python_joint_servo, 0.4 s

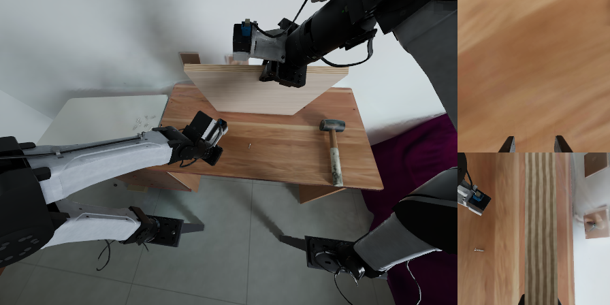R joints 34 111 135 -76 -10 -59, 368 -24 328, 40 48 -78, 89 -1 45, 17. L joints -34 90 49 -24 -3 -4, 291 121 45, 37 -20 -91, -49 -87 -1, 32. Camera 46 5 570, 43 11 -90, 12 -99 -7
right.servo_j([0.595, 1.939, 2.355, -1.325, -0.176, -1.037])
right.gripper.move(0.017)
left.servo_j([-0.594, 1.573, 0.855, -0.421, -0.046, -0.078])
left.gripper.move(0.032)

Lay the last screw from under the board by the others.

right.servo_j([0.600, 1.935, 2.348, -1.322, -0.178, -1.040])
right.gripper.move(0.002)
left.servo_j([-0.897, 1.879, 1.182, -0.396, -0.363, -0.601])
left.gripper.move(0.033)
